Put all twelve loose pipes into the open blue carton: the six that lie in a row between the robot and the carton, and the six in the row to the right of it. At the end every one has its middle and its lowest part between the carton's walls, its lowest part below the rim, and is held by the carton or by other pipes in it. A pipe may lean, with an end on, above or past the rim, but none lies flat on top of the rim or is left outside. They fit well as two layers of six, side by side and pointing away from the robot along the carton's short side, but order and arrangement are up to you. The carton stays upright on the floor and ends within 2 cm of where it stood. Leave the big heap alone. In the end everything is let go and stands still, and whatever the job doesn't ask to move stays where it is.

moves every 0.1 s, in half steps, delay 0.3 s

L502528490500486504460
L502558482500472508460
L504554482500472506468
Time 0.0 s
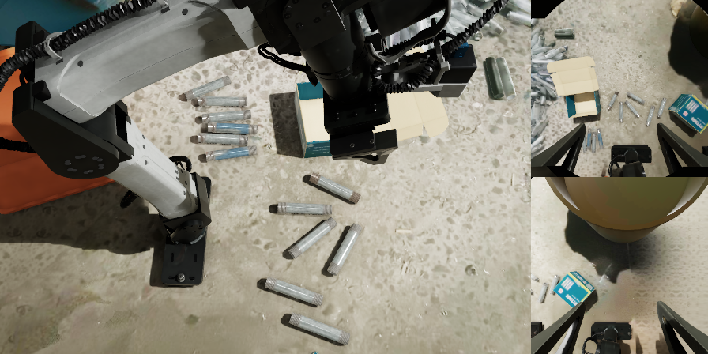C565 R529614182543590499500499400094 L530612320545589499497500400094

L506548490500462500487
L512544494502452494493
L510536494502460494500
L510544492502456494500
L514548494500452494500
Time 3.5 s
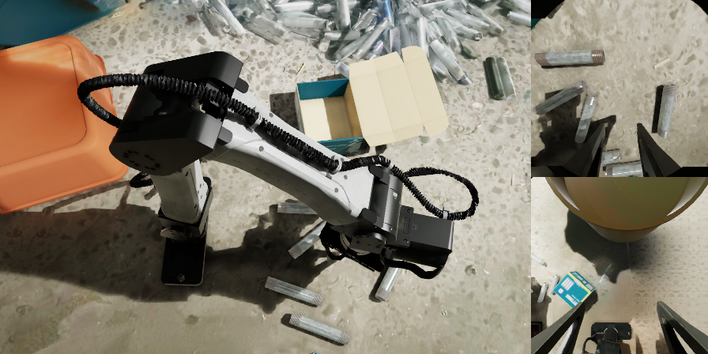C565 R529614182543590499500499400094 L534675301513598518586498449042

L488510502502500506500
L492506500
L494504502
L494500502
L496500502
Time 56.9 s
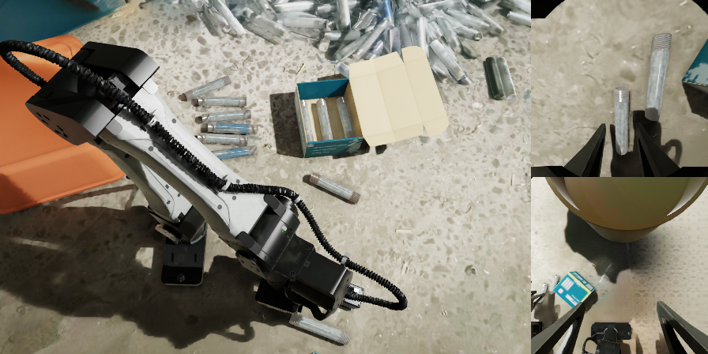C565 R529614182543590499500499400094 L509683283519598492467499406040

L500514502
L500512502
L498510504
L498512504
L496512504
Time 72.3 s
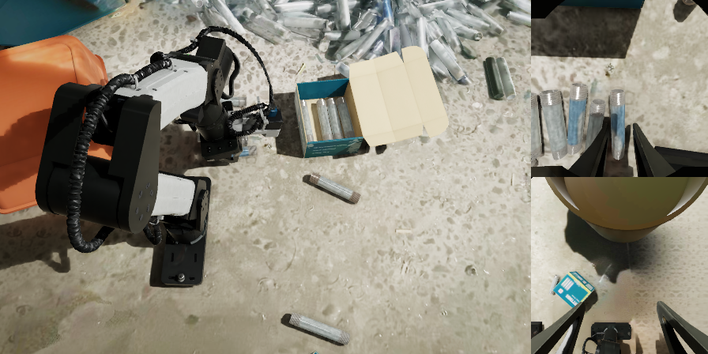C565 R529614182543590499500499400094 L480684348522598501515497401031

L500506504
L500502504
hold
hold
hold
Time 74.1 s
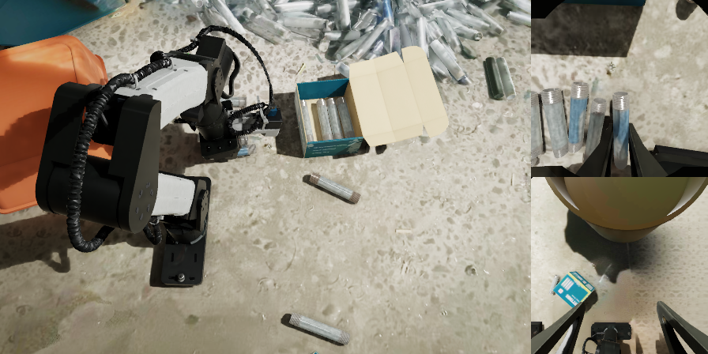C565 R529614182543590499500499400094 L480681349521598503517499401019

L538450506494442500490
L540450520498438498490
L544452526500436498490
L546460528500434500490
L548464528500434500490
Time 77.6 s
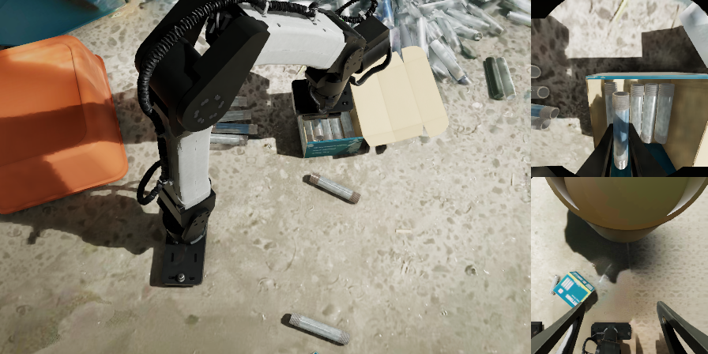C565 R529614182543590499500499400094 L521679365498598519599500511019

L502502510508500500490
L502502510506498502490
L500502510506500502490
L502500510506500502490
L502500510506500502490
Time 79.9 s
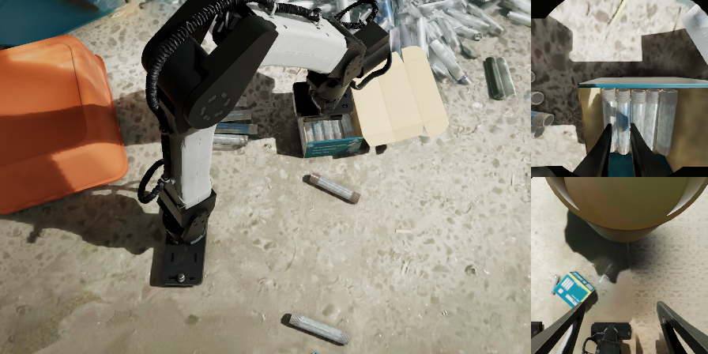C565 R529614182543590499500499400094 L521681367497598522599501511024

L486442480498532502500
L490444474498548502500
L496448470496556502500
L500454460494562502500
L502460452492564502500
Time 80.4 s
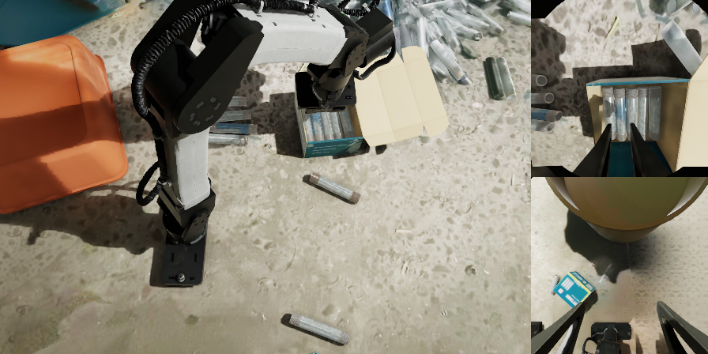C565 R529614182543590499500499400094 L522674367499597524600499505024

L504466446492566502500
L504470442492566502500
L502478440492566502500
L498484436492566504500
L497490434490566504500
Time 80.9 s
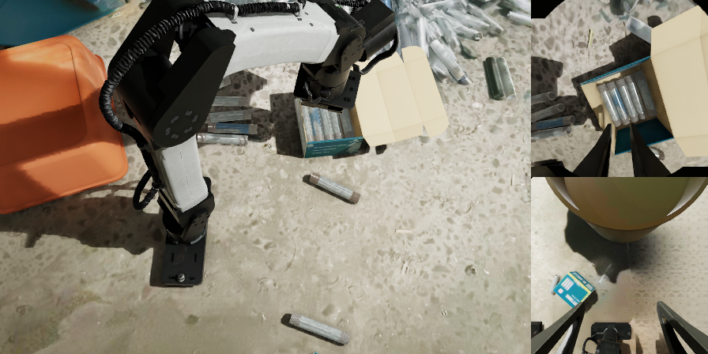C565 R529614182543590499500499400094 L523667364507597524596500472024

L497494432490566504500
L497498434490566504500
L497500432490566504500
L497500434492566502500
L497502434492566502500
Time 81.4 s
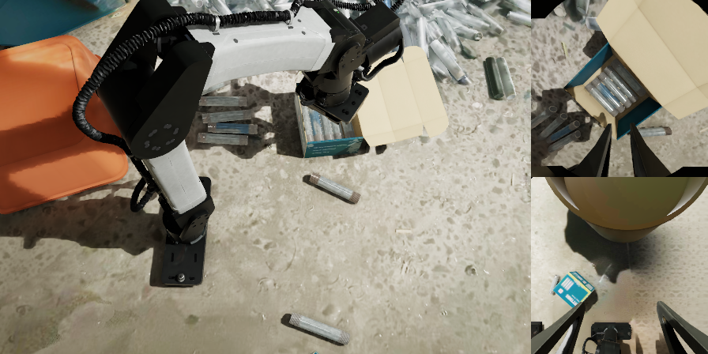C565 R529614182543590499500499400094 L526664357514597521580502440024

L499502434492566502500
L501504434490566500500
L499506434490566500500
L498508436490564500500
L498510436492566500500
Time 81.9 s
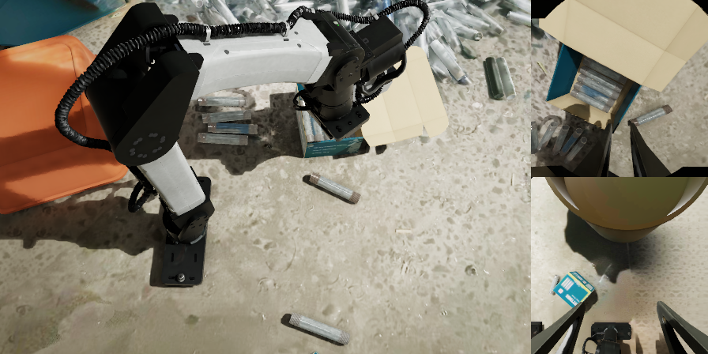C565 R529614182543590499500499400094 L527664349517597514553503415024

L500512436492566500500
L500516438492566498500
L502516442492566496500
L504520446492566496500
L508522450492566494500
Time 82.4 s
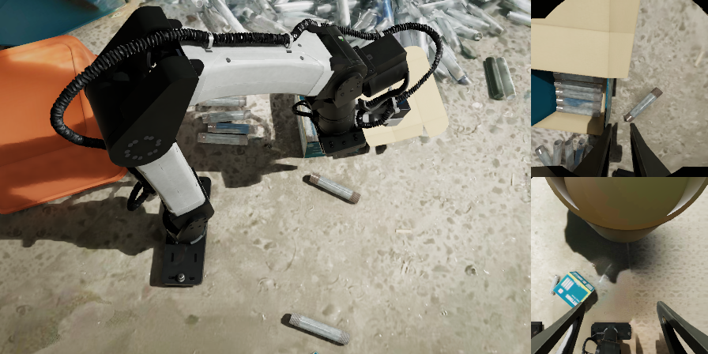C565 R529614182543590499500499400094 L528667342518598506520502402024

L510526452492566494500
L508534454490566496500
L506530462490550498500
L504532464490546498500
L502530466490542498500
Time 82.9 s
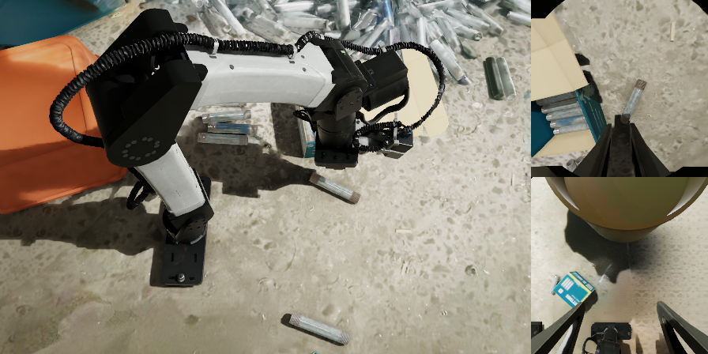C565 R529614182543590499500499400094 L529670336518598499484502401024

L502530466488542498500
L500526468488534498500
L498526472488526498500
L496526472488518498500
L496528474488512498500
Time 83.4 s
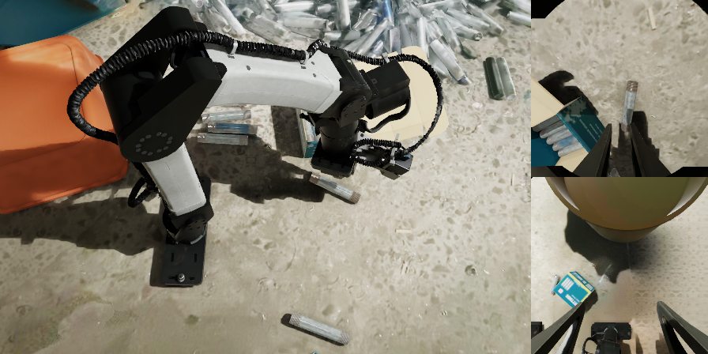C565 R529614182543590499500499400094 L530674334517598495462502408024

L496528474488510498500
L496522476488508498500
L498516476488508498500
L498512476488508498500
L496512474488508500500
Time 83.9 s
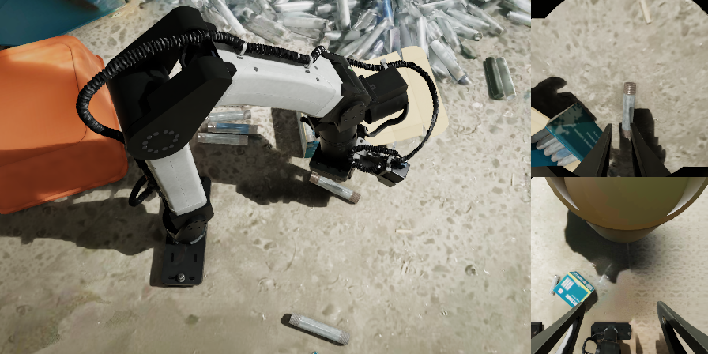C565 R529614182543590499500499400094 L530677334516598494457502410024

L494512474488508500500
L494512474488506500500
L494510478488506500500
L498506484492504500500
L500502492
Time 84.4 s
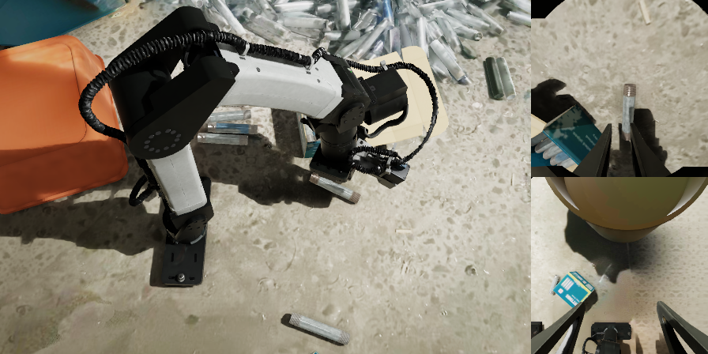C565 R529614182543590499500499400094 L531678333517598493456501410024

L500500496
hold
hold
hold
L498512502500500500517
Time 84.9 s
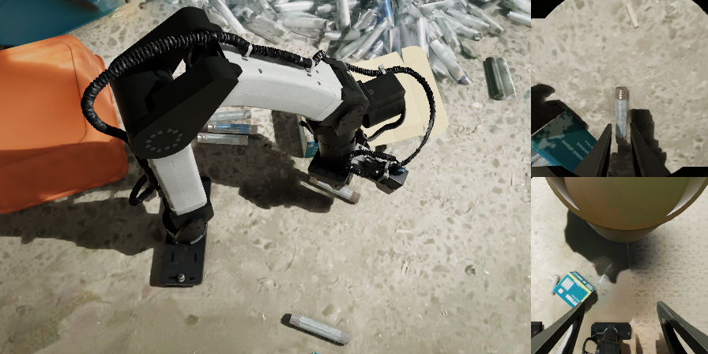C565 R529614182543590499500499400094 L530679331517598488454497411024

L496524502500500500517
L498530502500500500510
L500526504
L506518506
L508516508
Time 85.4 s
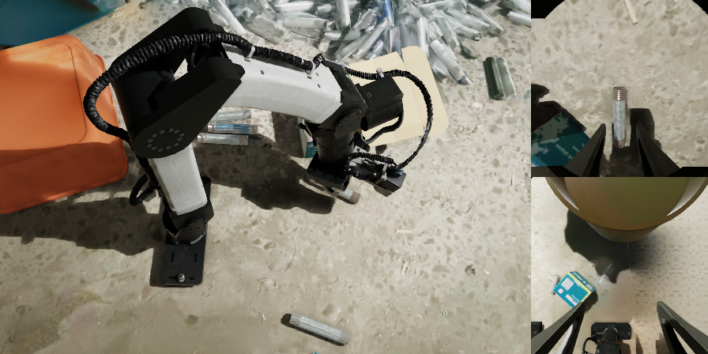C565 R529614182543590499500499400094 L529681330516598487453496412040

L506516506
L504518506
L504514506
L504508506
L504502506
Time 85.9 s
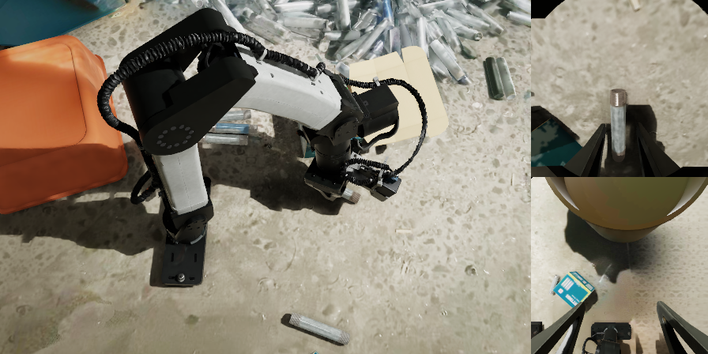C565 R529614182543590499500499400094 L529685330516598487453496412041

L504500506
L502500506
L502500506
hold
hold
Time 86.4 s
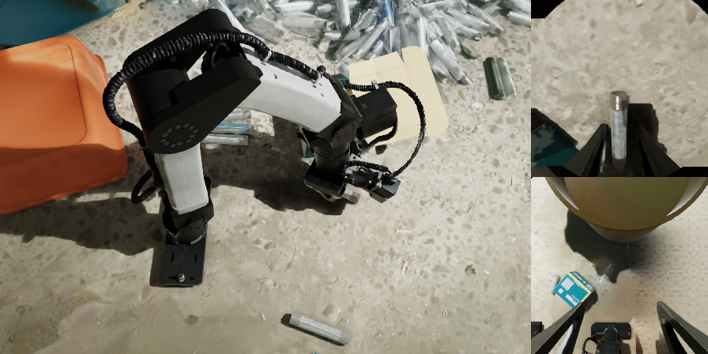C565 R529614182543590499500499400094 L529687330517598488453497412041

hold
L500500502502500500468
L500500502502500500468
L500500502500500500483
L500500502500500500490
L500500502500500500490
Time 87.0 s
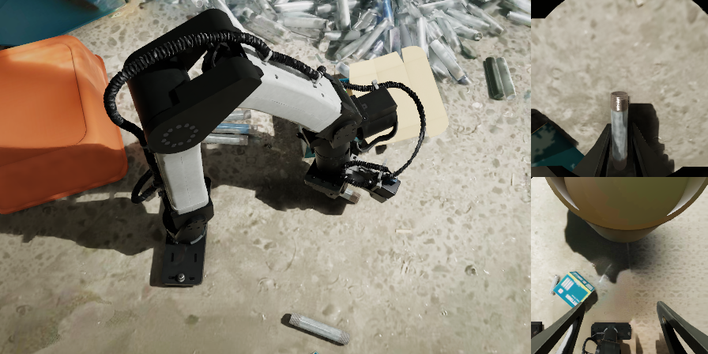C565 R529614182543590499500499400094 L530687330517598488453497412022

L500500502500500500490
L500458502500496500490
L500414502
L502402504500478500490
L504400504500462498490
L494420502496448502490
L486436500494442506490
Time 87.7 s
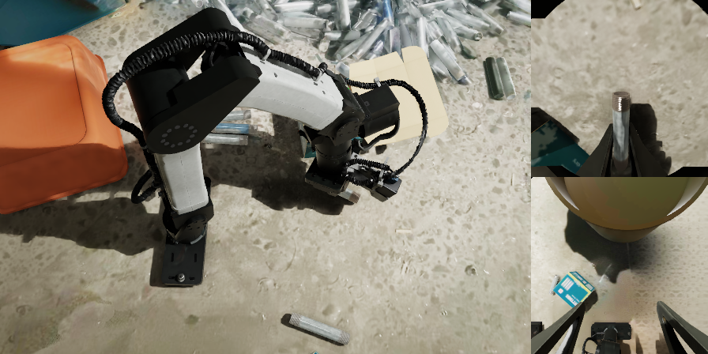C565 R529614182543590499500499400094 L530684330516598487453496412019

L488436508494438506490
L494430514496436502490
L498428520498434500490
L496430524500434500490
L494434532500434500490
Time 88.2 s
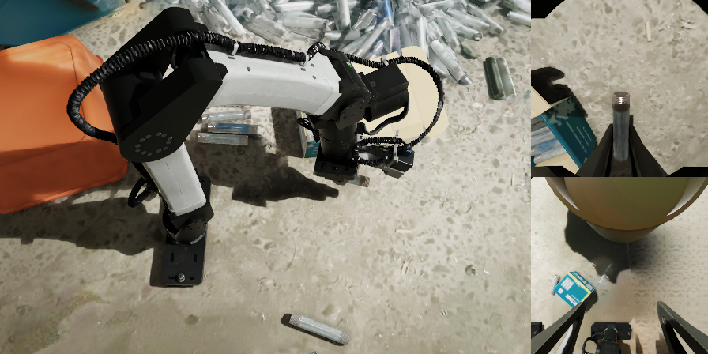C565 R529614182543590499500499400094 L531673331519598488478493403019

L492436538500432500490
L494440544502432500490
L494442546502432498490
L494448550502434498490
L494454552502434498490
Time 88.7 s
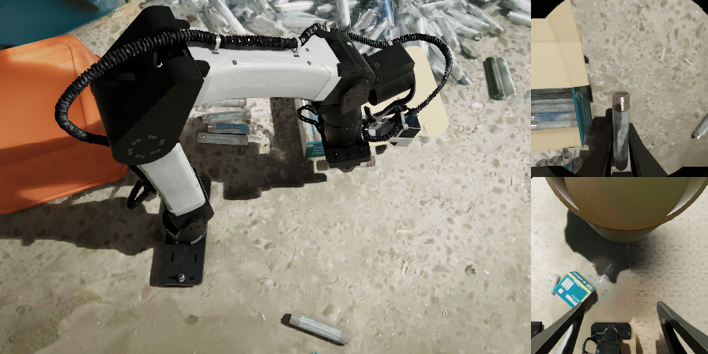C565 R529614182543590499500499400094 L531666334521597492514489402019

L496460554502434498490
L498468554502434498490
L498476556502434498490
L498484558502434498490
L500490558502434498490
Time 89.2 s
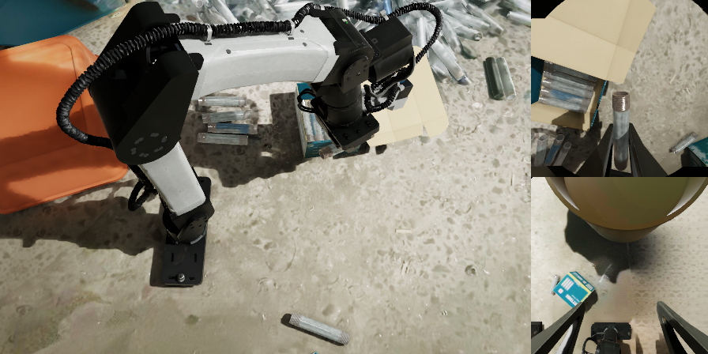C565 R529614182543590499500499400094 L532661341524597497548486413019

L504490562504434496490
L510488564506434494490
L515488568508434492490
L517488570510434490490
L517490572512434490490
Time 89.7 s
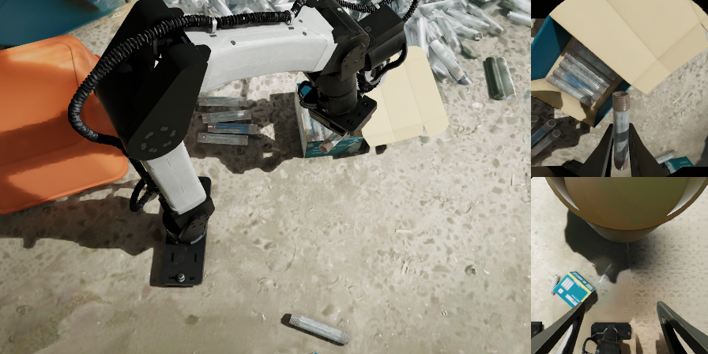C565 R529614182543590499500499400094 L530663347522598500575483436019

L515490572512432490490
L515492572514432490490
L515492574514432490490
L515492574514432488490
L515492576516432488490
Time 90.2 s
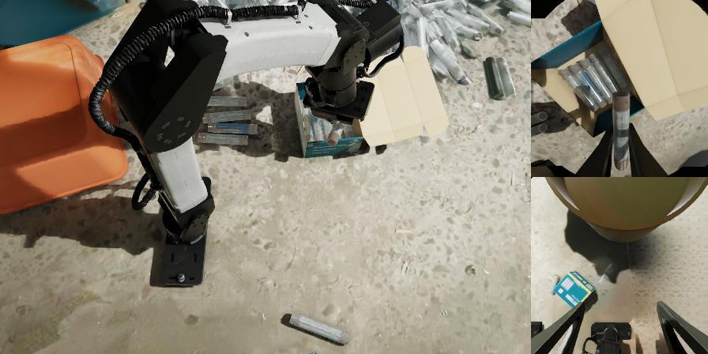C565 R529614182543590499500499400094 L530666354521598507593483466019

L513492576516432490490
L514496562516448492490
L512500550516464492490
L512510542516478494490
L510520536516484496490
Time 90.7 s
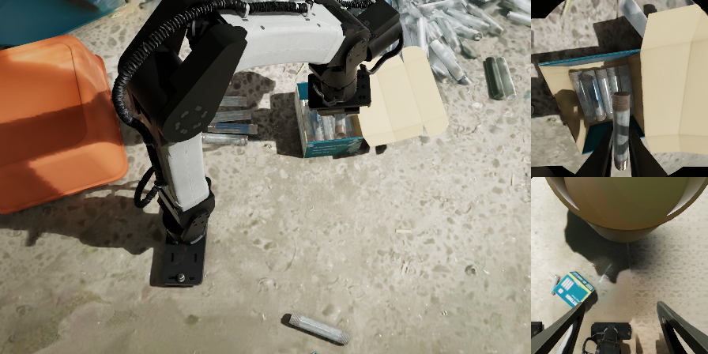C565 R529614182543590499500499400094 L531670361518597514598482500019

L504524528512486498490
L500526524512488500490
L502518524512490500490
L504512526512490500490
L502512524512490500490
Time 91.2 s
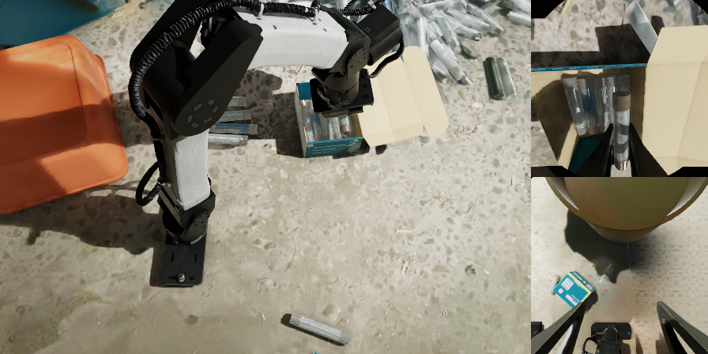C565 R529614182543590499500499400094 L533675364519597517597479508019

L500510522512490500490
L500512520512492500490
L500508522512492500490
L500508522512492502490
L500508520512492502490
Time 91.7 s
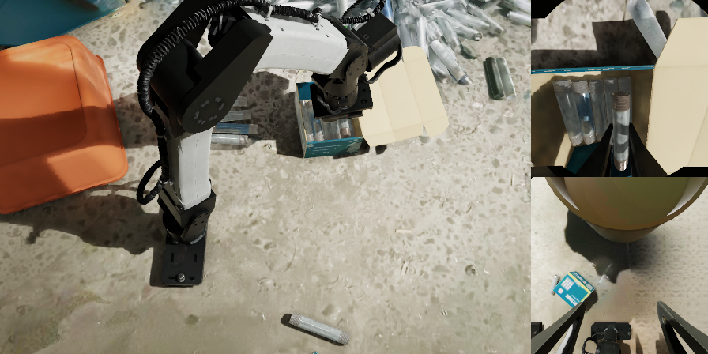C565 R529614182543590499500499400094 L534678365520596518597478509019

L500506520512492502490
L498502518510492502490
L498498518510492502490
L498496518510492502490
L498496518510492502490
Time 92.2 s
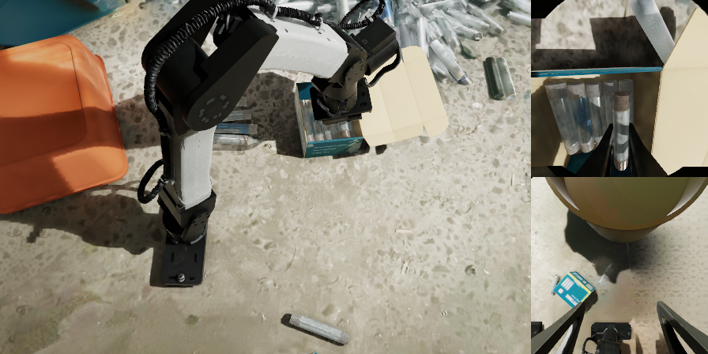C565 R529614182543590499500499400094 L534681365520596518597478509019

L498496518510492502490
L498496516510492500490
L500496512508494500490
L500498506
hold
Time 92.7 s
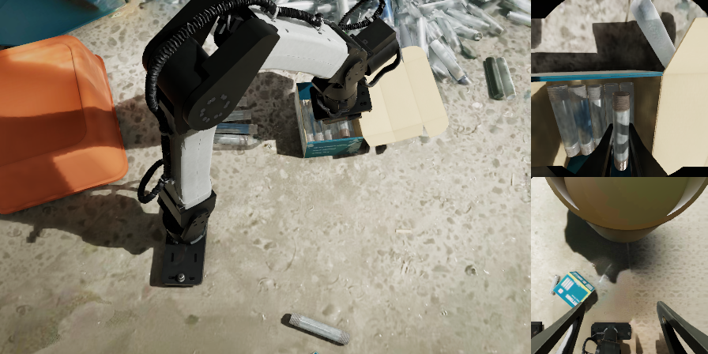C565 R529614182543590499500499400094 L534681366519596520597478510019

hold
hold
hold
hold
hold
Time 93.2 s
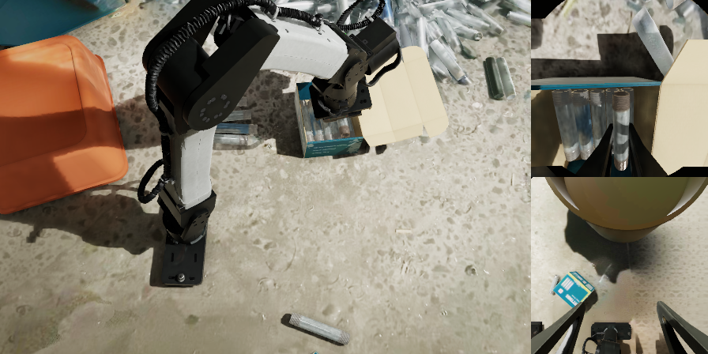C565 R529614182543590499500499400094 L534681368518595524597478512019

L502498498500502500514
L502498498500502500506
hold
hold
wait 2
L496482498
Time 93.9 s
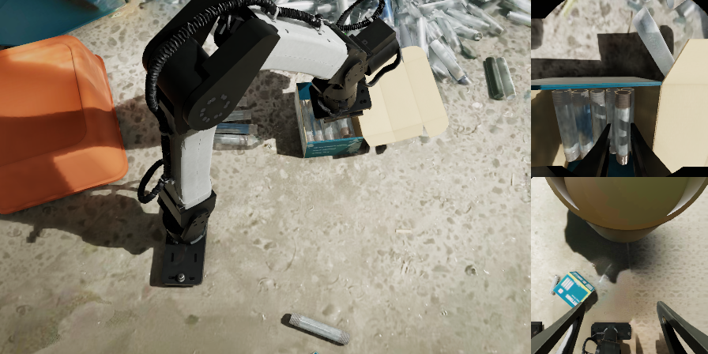C565 R529614182543590499500499400094 L534681368518595524597478512025

L490464496
L486454494
L482446494
L482432498498518502500
L482422500498534504500
L472420504498546506500
L456424504496552506500
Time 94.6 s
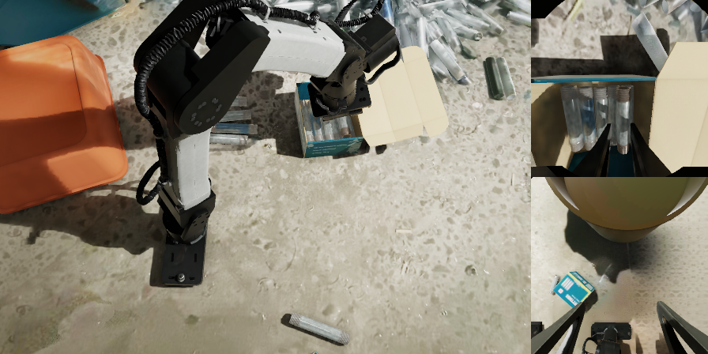C565 R529614182543590499500499400094 L533677367519595524597478511025

L440442502496556508500
L432456499494560508500
L432468497494564508500
L432478497494566506500
L432486495496566506500
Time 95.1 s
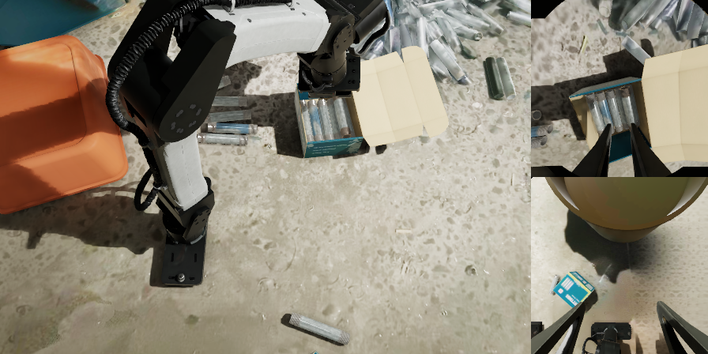C565 R529614182543590499500499400094 L526666370520596522598482487025

L432492493496566504500
L432500487496568504500
L432506485496568504500
L434510485496568502500
L436510486496568502500
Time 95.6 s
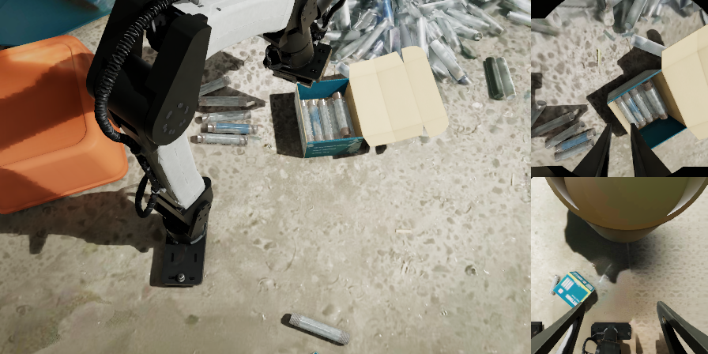C565 R529614182543590499500499400094 L513664375520597516589488456025

L438512488496568500500
L440512488496568500500
L440516486496566498500
L442522484496566498500
L442528482494566498500
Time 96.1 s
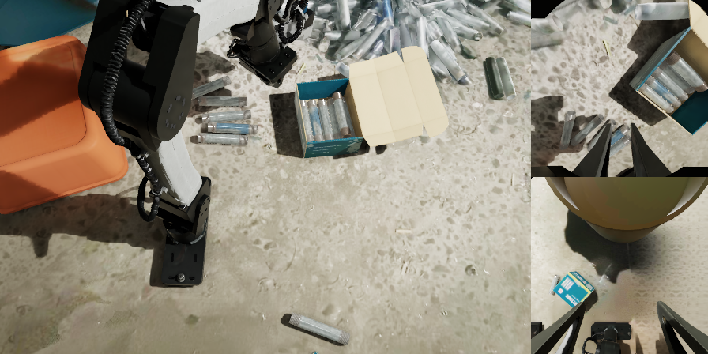C565 R529614182543590499500499400094 L498667378519598510569494427025

L444530484494568498500
L446534484492566496500
L450536482490564496500
L468528478490550494500
L478522478490544492500
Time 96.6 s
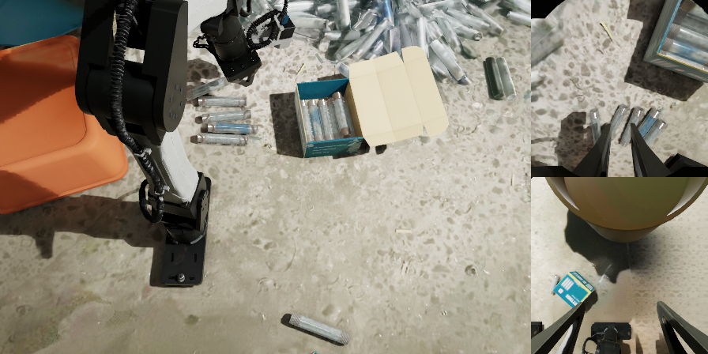C565 R529614182543590499500499400094 L485670381518598509540501408025

L482518478490538490500
L482520478488534490500
L484518478488528490500
L490514478490524490500
L498514478490516488500
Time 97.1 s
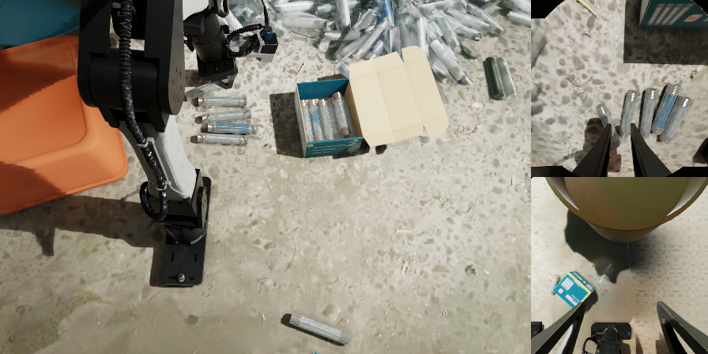C565 R529614182543590499500499400094 L476674383517598505514503401025

L504518478488510488500
L508524478486506488500
L510528478486504488500
L510522480488502488500
L510514482490500488500
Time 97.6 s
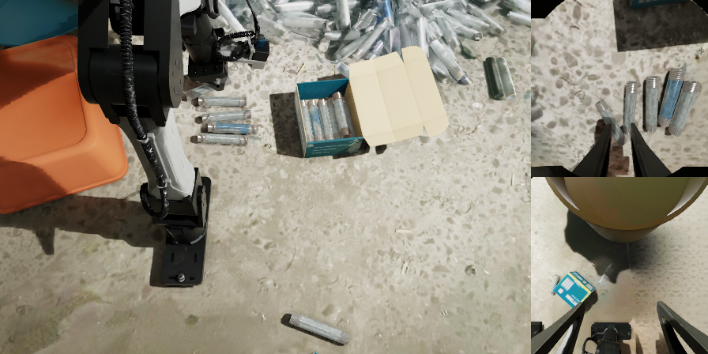C565 R529614182543590499500499400094 L473676383517599503503503400025

L510508486492500488500
L510508486492500488500
L510508484492500488500
L510508484492500488500
L508508486492500490500
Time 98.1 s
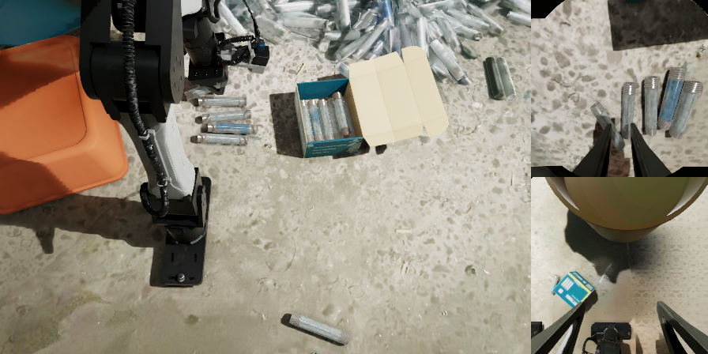C565 R529614182543590499500499400094 L473678382516599501502501400025

L506504490494500492500
L504502492494500496500
L502500492
L500500492
L500500492
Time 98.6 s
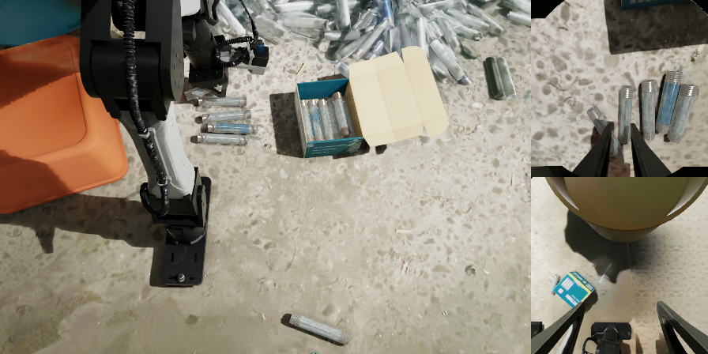C565 R529614182543590499500499400094 L474679381521598499502499400025

L498500494
L498500494
L498500494
L498498498
L498498500
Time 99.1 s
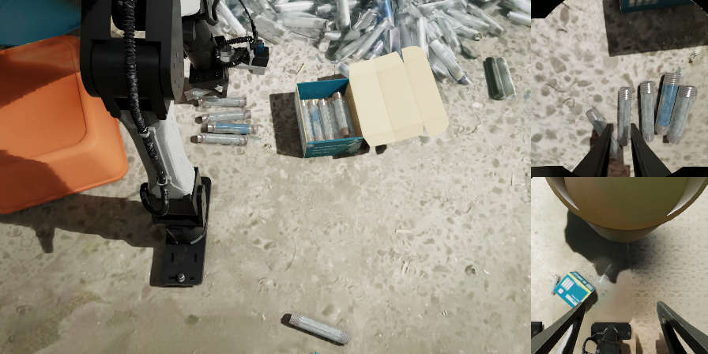C565 R529614182543590499500499400094 L475679381522598498502498400025

hold
hold
hold
L500498504
L500498504
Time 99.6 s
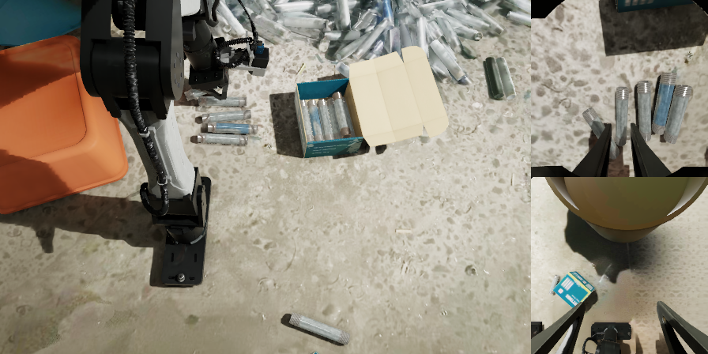C565 R529614182543590499500499400094 L475679380522598497502496400025

L500498504
L500498504
L498508502502504500509
L496518500502508500509
L496524500502508500505
L498526500502506500500
L498528502
L498528504506502500500
L500524506506502500500
L498524508506502500500
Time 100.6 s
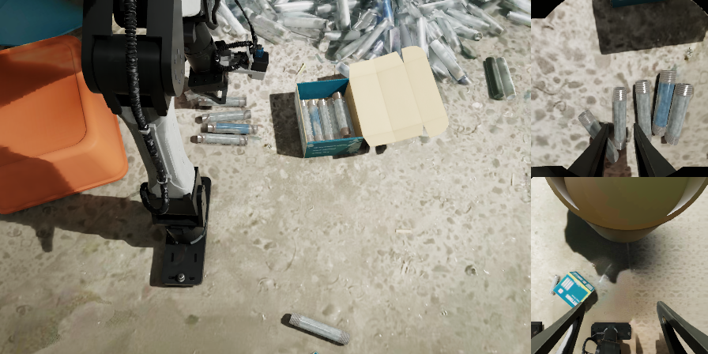C565 R529614182543590499500499400094 L474681379522597495499495400033

L498526508506502500500
L498528506506502500500
L498524506
L498518508506500500500
L498514508506500500500
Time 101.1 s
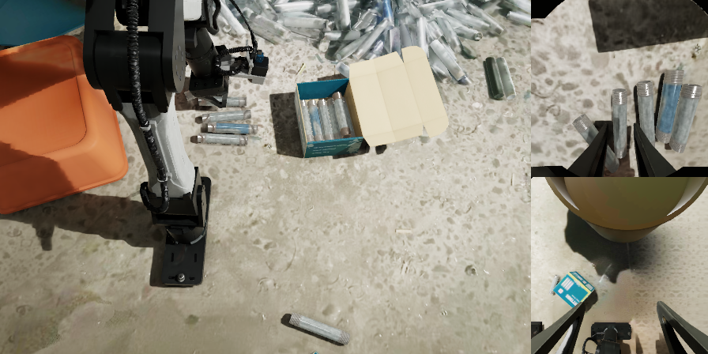C565 R529614182543590499500499400094 L474684379522597495498495400033

L498512506
L498512504
L498512504
L500508504
L500504504
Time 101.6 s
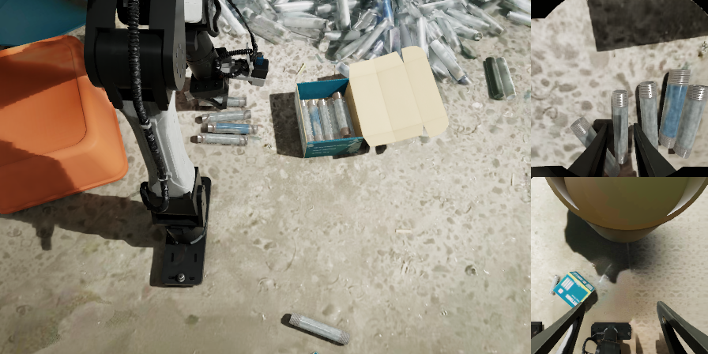C565 R529614182543590499500499400094 L474685379522598495498496400033

hold
hold
hold
hold
L500500498500500500475
